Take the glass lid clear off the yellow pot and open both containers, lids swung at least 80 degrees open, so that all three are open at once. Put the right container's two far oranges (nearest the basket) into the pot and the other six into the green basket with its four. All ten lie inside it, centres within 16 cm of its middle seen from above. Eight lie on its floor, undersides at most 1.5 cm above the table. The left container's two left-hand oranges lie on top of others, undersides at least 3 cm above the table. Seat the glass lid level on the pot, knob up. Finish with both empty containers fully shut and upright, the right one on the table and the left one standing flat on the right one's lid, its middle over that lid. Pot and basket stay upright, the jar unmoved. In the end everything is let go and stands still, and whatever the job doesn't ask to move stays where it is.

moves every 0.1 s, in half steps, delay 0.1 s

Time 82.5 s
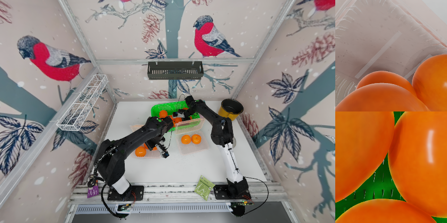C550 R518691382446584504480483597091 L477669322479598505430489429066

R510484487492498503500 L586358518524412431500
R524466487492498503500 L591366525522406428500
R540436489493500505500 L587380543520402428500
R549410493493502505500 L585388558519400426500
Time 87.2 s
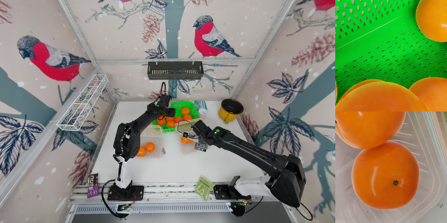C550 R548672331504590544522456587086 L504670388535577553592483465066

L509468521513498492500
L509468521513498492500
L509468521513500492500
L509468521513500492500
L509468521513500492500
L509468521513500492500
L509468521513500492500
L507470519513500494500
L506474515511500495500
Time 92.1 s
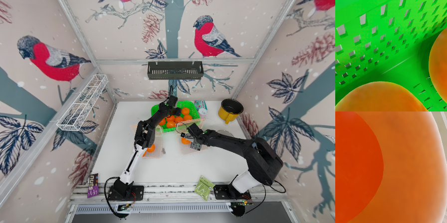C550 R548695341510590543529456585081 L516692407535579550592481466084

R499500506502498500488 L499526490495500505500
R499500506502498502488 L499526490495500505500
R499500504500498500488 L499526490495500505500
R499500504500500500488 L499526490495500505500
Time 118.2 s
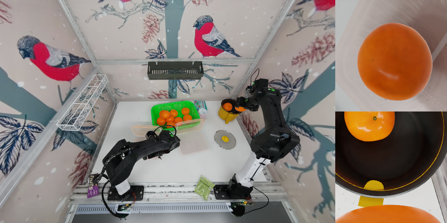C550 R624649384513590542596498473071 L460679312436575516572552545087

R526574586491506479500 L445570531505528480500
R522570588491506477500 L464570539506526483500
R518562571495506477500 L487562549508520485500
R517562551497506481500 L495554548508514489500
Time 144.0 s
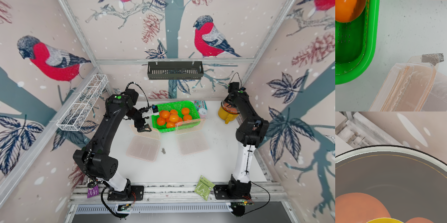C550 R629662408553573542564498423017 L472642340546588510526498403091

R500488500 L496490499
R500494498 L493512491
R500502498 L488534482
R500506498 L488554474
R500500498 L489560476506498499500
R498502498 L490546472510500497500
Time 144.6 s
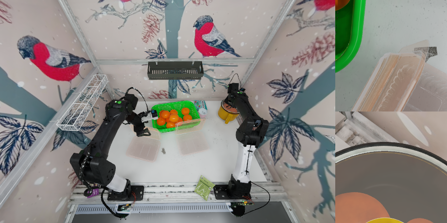C550 R629664408554573542564498423017 L470649335546589508527495404091

R499506496 L489532464510500497500
R499508496 L485520449510500497500
R497508495 L483524435508500499500
R497506494 L481538423
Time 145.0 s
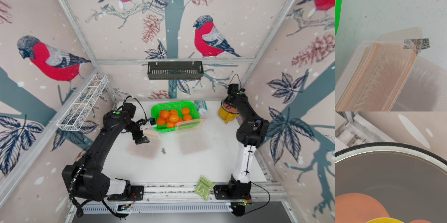C550 R630665409555571544563499423017 L468655326547588511527498404091

R497506494 L479550418
R497506492496496501539 L479562418
R497506492496496501539 L481566423
R497504492498498502524 L485568437506504499500
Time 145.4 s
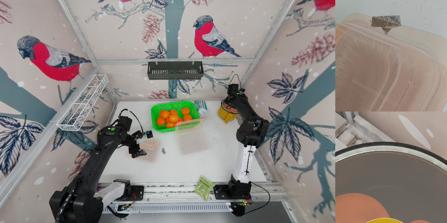C550 R630666408555572543564498423055 L464665310546588511528497404091

R495498493 L487568450506504499500
R488474488 L495538465504504499500
R480450481 L497506475
R468422469 L517466494506500497500
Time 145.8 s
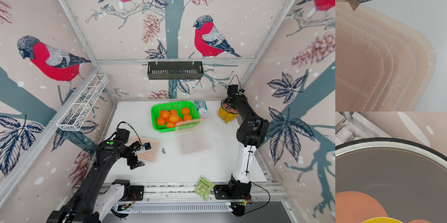C550 R630667408555572543564497423056 L463672302546588512527498404091

R459396458 L533448499
R440386441 L565426527501496494500
R423390429 L586418550499490494500
R427416429 L605420575499482494500
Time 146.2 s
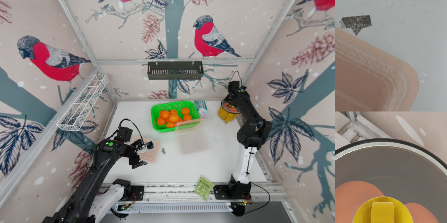C550 R625655404554571545564499424056 L470663303549586513523501403091

R439448433494502501500 L612428596497474495500
R469484449490504503500 L614430609501470494500
R487508462488504502500 L617426615507468493500
R496512471488504500500 L619424616509468491500
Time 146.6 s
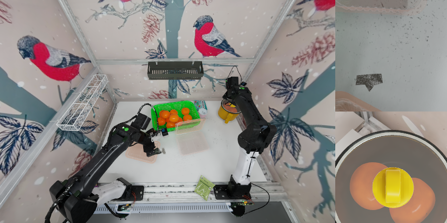C550 R616644398553571547565501424056 L492651317552585512528497404091

R497508477492502501500 L621426616509468491500
R497504481494502501500 L621430616509468491500
R496504483494502501500 L621432616509468491500
R496502483 L622438612510470489500
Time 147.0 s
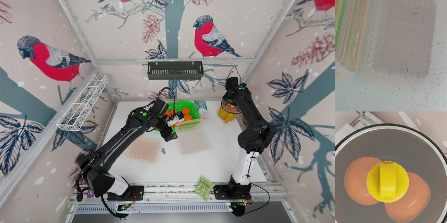C550 R616645397554571545565500424056 L513639334555581521537498407091

R496502483 L620444610507470491500
R496502485 L604466595505472493500
R496500485 L590484581505472495500
R496500485 L557520556502476498500
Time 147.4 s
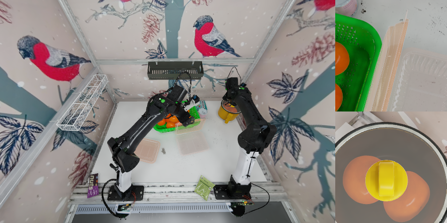C550 R616645397554572545564500424056 L533630350558575530546500411091

R496500485 L539542542502480500500
R496500485 L518558529502486502500
R496500485 L514560528506488499500
R496500485 L511532524508492497500
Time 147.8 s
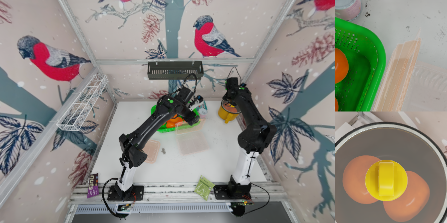C550 R616645397554572545564499423056 L537642353554579529551497414091

R496498487 L509488521515492492500
R495498489 L511450522520494487500
R495498491 L507452519518494488500
R495496491 L504460513515494492500
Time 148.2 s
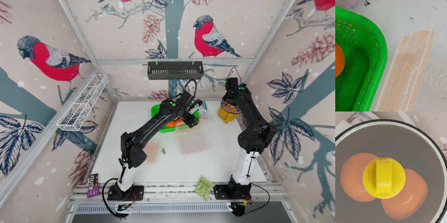C550 R616646396553572544564499423056 L538645354554579530552497415091

R497496492 L502468512513494494500
R495496491 L503470510511494495500
R497496492 L503470510511496495500
R497496492 L503472510511496495500
R497496492 L503470510511496495500
R495496491 L503472510511496495500
R495496491 L503470510511496495500
R497496492 L503470510511496495500
R495496491 L503470510511496495500
R495496491 L503470510511496495500
R495496491 L503472510511496495500
R497496492 L503472508511496495500
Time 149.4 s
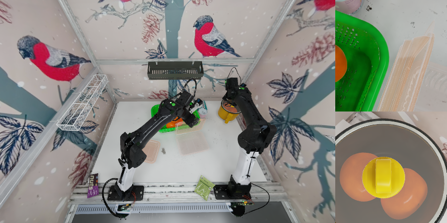C550 R616646396553572544564499423056 L538644355554578531552498415091

R497496492 L503476506509496495500
R497496494 L503476506509496495500
R497496494 L503478505507498495500
R497496494 L501478504507498495500
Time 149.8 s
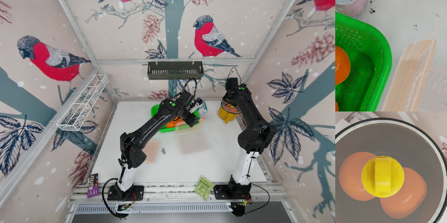C550 R616646396553573543564499423056 L538643355554577533553499415091

R497496494 L501480504507498495500
R497494494 L501480504507498495500
R497496494 L501482504506498497500
R497496494 L501486504505498497500
R497494494 L502488502
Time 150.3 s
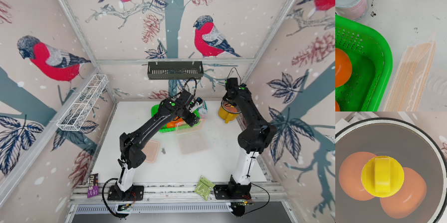C550 R616646396553573543564499423056 L538642355555577534553499415091

R497494494 L502488502
R497494494 L506510501
R497494494 L511534495
R497494494 L512554486
R497494494 L517560480505498497500
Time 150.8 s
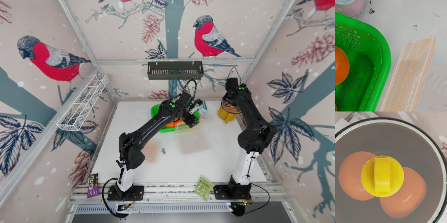C550 R616646396553573543564499423056 L538648353554578532553499415091

R497494495 L521538469509498495500
R497494495 L524514459511496491500
R497494495 L526494447512496490500
R497494495 L525488439510496489500
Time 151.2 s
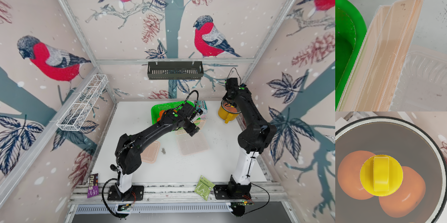C550 R616646395554573543564498423056 L540656344553579531552499414091

R496494497 L524500431509494491500
R496494497 L523518424507494495500
R496494497 L523538420505492497500
R496494497 L523550422505492497500
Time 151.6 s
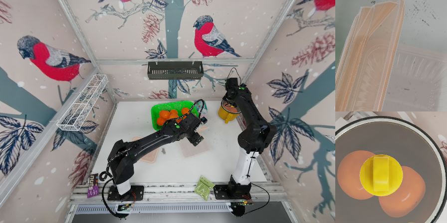C550 R616646395554573543564498423056 L544659329555577531550500413091

R496494497 L518562432505490495500
R496494497 L516568442505490495500
R476496484500496502500 L513550463507490493500
R455496474499492506500 L515530478507490491500
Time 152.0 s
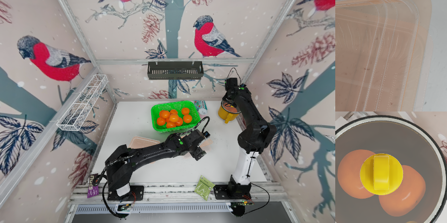C550 R615646395553573543564498423056 L546672315554579530550500413091

R418502452496486512500 L502492486506488489500
R389504440496480516500 L488466486504486488500
R367514429493476521505 L449454493499482490500
R357520423492474525505 L415454498495478489500
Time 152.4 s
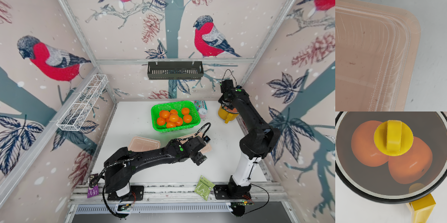C550 R599644386546575547571500430058 L546668312557575533553498415091

R356524421492474529508 L370474508487470494500
R356528419492474531505 L340490518482466496500
R354528419492476531508 L327502524478464495500
R352530419492476531506 L328508520477466493500
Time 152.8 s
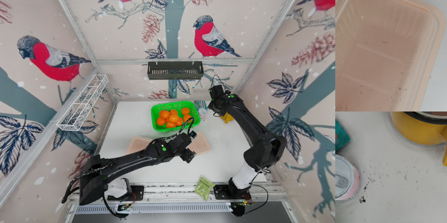C550 R576645373529581551581508442067 L523661316555573539566490425091

R352530419491476533509 L334512515477468493500
R354530417489476533506 L337516513475470492500
R356526417491478533508 L339520510475470492500
R354524419491478533506 L340522506475472492500
